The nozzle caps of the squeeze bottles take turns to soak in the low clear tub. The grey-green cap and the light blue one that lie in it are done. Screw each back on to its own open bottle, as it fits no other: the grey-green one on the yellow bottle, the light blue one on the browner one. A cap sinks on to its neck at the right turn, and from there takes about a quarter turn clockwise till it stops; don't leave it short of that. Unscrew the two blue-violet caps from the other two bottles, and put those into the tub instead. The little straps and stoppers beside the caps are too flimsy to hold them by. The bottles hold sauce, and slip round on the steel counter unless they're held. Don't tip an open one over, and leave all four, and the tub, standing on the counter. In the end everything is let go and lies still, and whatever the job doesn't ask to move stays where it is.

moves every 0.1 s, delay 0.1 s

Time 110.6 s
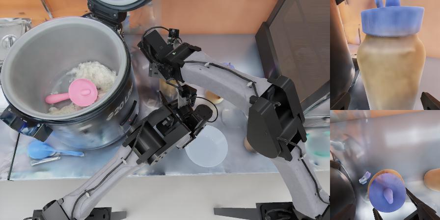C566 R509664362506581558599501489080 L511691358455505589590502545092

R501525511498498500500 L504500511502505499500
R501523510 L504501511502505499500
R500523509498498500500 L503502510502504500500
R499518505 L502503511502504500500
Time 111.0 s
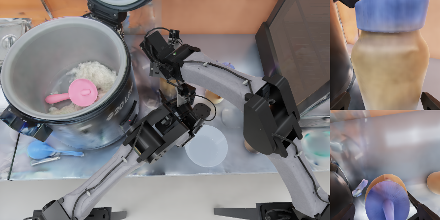C566 R510668364505581558599501489080 L511692360455504589590501545092

R498514502 L501503510502504500500
R498511501499498499500 L502501508501504500500
R498511500 L502501508501504500500
R498511500 L501501508501503500500
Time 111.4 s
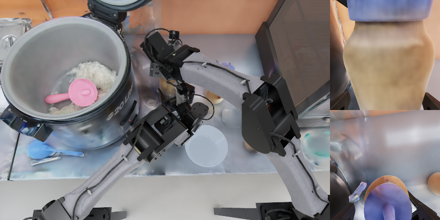C566 R510669365505581558599501489080 L510693362455504589590501545092

R499511501 L500502507
R500511501 L500502504501502500500
R500511501 L500501503
R500511499 L500501503
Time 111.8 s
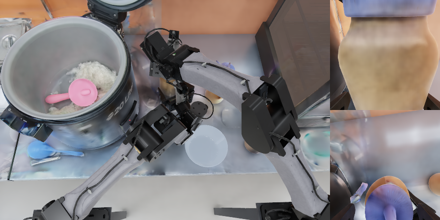C566 R509670365505581558599501489081 L510694363455503589589501545092

R500508499 L500500502
R499504499 L500500502
L501500502
L501500502
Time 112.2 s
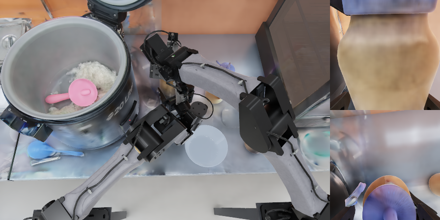C566 R509672365506582558600500491081 L510694363455503589589501545092

L501500502
hold
hold
hold
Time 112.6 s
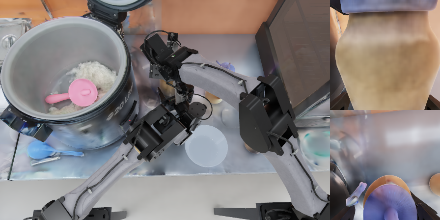C566 R509672365505582557600500491081 L510694364456503590590501544092

hold
hold
R501500500500500500460 L501499500500501500460
R501500500500500500460 L501499500500501500460
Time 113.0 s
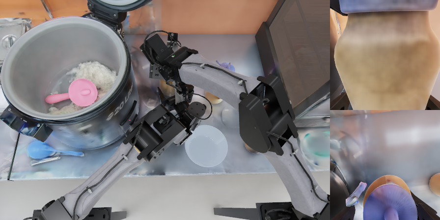C566 R509672365505582557600500491071 L510694364457503590590501543084

R501500500500500500460 L500499499500499500460
R500501499500500500460 L500500498500500500460
R500501499500500500460 L500500498500500500460
R500501500500500500460 L500500499500500500460
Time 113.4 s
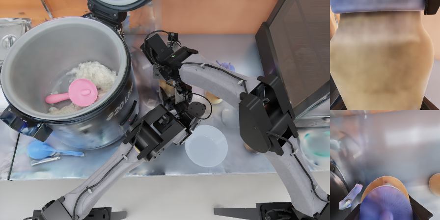C566 R509672365505582557600500491057 L510694364457503590590501543074

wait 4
R500500500500492500490
R500500500500484500490
R499501499499476500490
R499500500498472500490
